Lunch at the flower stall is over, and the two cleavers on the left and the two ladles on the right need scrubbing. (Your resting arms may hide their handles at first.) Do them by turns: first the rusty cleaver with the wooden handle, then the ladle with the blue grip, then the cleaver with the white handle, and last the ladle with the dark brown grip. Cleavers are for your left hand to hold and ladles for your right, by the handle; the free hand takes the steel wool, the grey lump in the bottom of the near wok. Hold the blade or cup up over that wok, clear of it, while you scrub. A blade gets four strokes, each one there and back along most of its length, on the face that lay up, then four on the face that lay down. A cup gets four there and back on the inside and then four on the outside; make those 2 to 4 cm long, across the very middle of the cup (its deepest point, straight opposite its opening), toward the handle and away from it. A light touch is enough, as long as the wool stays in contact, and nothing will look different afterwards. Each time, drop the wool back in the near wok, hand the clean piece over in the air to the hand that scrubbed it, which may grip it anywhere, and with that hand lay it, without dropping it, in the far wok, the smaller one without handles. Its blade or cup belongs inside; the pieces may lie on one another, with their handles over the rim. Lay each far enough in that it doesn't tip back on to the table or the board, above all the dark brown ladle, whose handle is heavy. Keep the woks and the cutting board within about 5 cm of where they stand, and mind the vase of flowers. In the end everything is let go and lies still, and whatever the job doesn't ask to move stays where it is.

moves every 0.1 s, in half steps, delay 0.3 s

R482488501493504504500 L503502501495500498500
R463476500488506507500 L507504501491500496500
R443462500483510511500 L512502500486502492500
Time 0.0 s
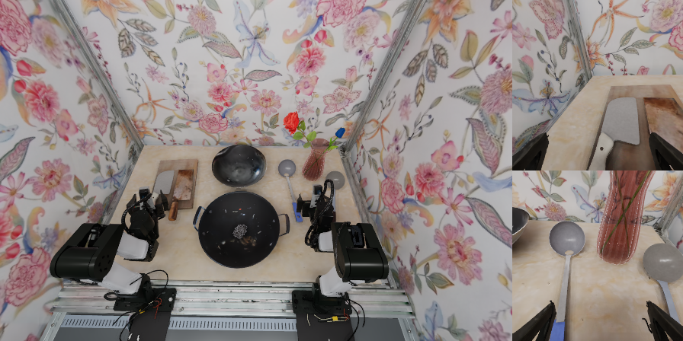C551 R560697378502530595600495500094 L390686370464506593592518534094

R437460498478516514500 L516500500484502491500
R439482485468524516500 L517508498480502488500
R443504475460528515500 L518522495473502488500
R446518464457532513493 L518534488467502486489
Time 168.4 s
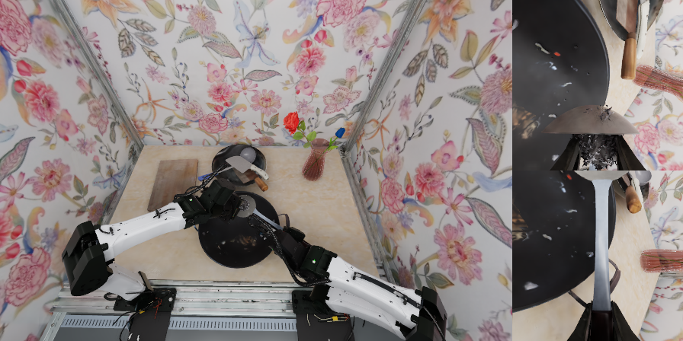C551 R526687333492562578543432559020 L486679355547572551541431560033

R486502496497494504490 L497516499501498506490
R495504496497496499490 L474512507500498509490
R502506495498498496490 L458508507500498509490
R506508494497498495490 L447504507499498510490
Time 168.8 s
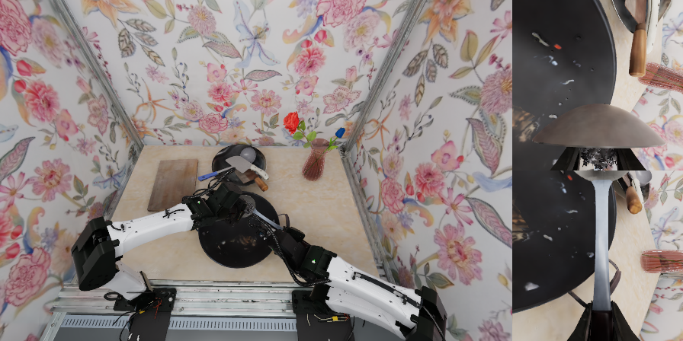C551 R526687333492562578543432559020 L491683353546573550543432560033

R504508495 L445498500500498509490
R505510493497498495490 L447498495500498509490
R495506496497496499490 L477510492498498508490
R486502496497494504490 L504522491498496508490
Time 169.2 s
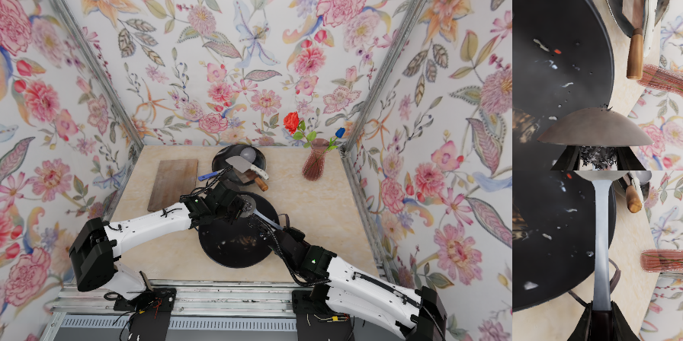C551 R526687333493563578543432559020 L488681355546573551542432560033

R487502498497494504490 L510508476499498507490
R489502497497494504490 L507488462501500506490
R486494503500490496490 L493470454496512505490
R485486510501488490490 L475454454490522503490
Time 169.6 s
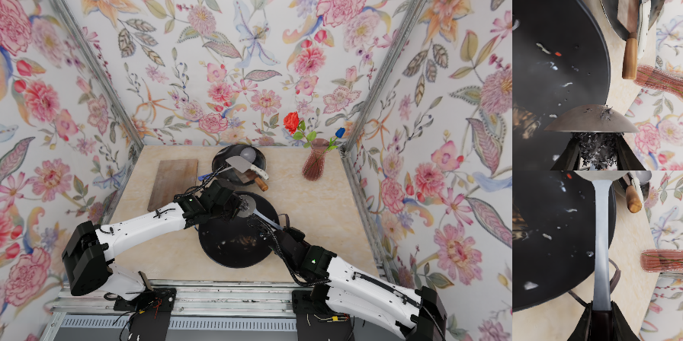C551 R526687333493563578543432559020 L486679354547572551541431560033

R486478519505480484490 L456446462485534502490
R488476525506476478490 L445454466480544504490
R492484527509468475490 L436472467475552509490
R490488528511462474490 L434486463474558510490
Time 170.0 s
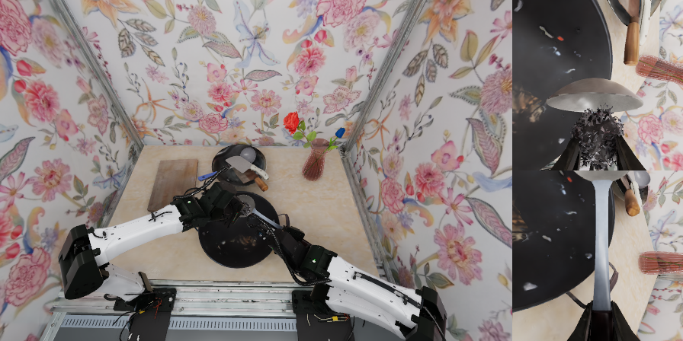C551 R525685334492561579540430559020 L486672348551573546545432558033

R489494526514456476490 L436498462471562509490
R488502523514454481490 L443506463470560507490
R486510512512458484490 L461516462472552507490
R480510509512458489490 L470528462472550507490
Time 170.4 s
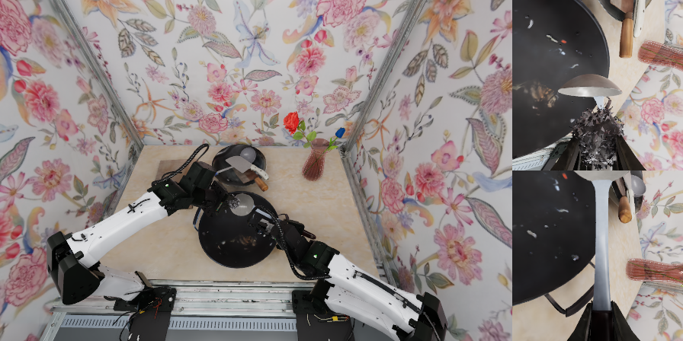C551 R527682339492559580527424559020 L477665350557576532554436555033

R477510508512460493490 L473528464475546505490
R476512506511462496490 L474522473477540504490
R478508505511466499490 L477520474480534502490
R473506501507472501490 L485516472483526502490
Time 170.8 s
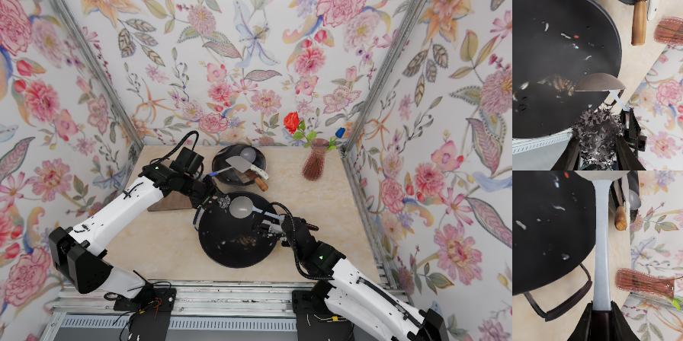C551 R528682342485555582513419557020 L470664350560579512566442549033

R473504501508472502490 L488518475483526502490
R475504500507472505490 L488520479482526501490
R475506500508472507490 L488524486480526502490
R477506499508474507490 L487526484480524502490
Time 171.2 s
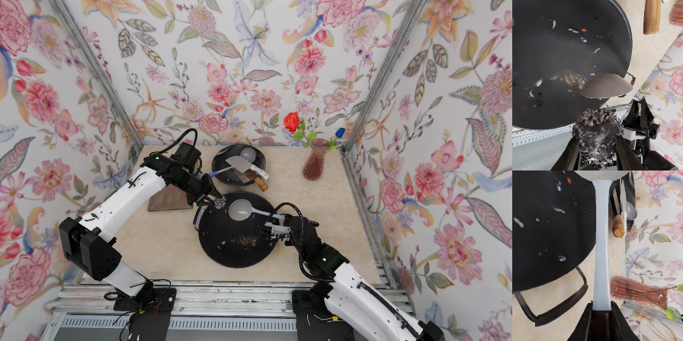C551 R528682343478551583507416554020 L467665350560580500572446543033

R475504496507476505490 L491518480483518502490
R477504495505480504490 L494512476487512501490
R479504495505484504490 L495508475488508500490
R482506496504486503490 L496508480488506500490
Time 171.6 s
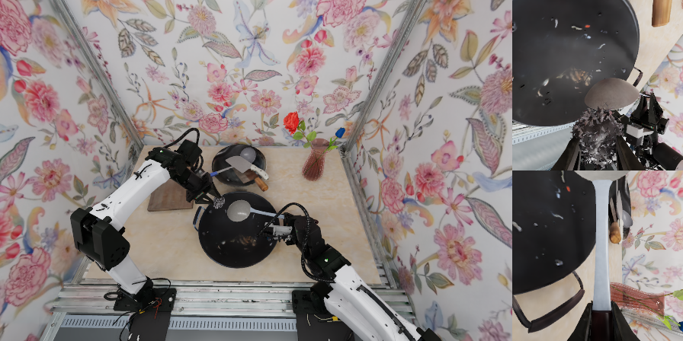C551 R527682344470548583505414551020 L466667351559580490577448537033

R485508494504488503490 L497508481488506500490
R488506495501492502490 L497508481488504500490
R492502498 L497508486491502500490
R496498500 L500508491493502499490
